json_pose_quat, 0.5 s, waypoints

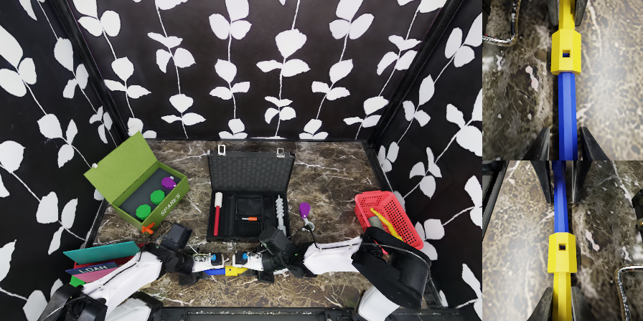R 147 29 20, -2 71 -70, 100 3 1, 16. L 142 157 20, 6 -53 -84, -100 -6 -3, 31. Camera -114 51 893, 64 -1 -77, 0 -100 1
{"right": {"position": [0.147, 0.029, 0.020], "rotation": [0.276, -0.640, -0.664, -0.271], "gripper": 0.016}, "left": {"position": [0.142, 0.157, 0.020], "rotation": [0.182, 0.698, -0.660, 0.212], "gripper": 0.031}}

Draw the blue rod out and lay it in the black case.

{"right": {"position": [0.148, 0.029, 0.020], "rotation": [0.277, -0.639, -0.663, -0.274], "gripper": 0.000}, "left": {"position": [0.141, 0.158, 0.018], "rotation": [0.183, 0.700, -0.659, 0.206], "gripper": 0.000}}
